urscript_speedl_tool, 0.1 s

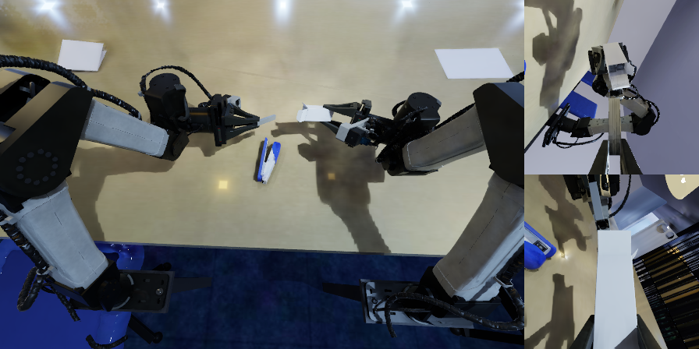R 146 443 362, -92 3 40, 19 -84 50, 31. L -27 414 319, 100 4 -2, 4 -91 40, 10. Camera 556, -2 91 41, 100 2 0

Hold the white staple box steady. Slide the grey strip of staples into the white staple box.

speedl(in_tool([0.019, 0.022, 0.019, 0.12, 0.26, -0.41]), a=5) # right
rq_move(190) # right
speedl(in_tool([0.000, 0.000, 0.000, 0.00, 0.00, 0.00]), a=5) # left
rq_move(246) # left
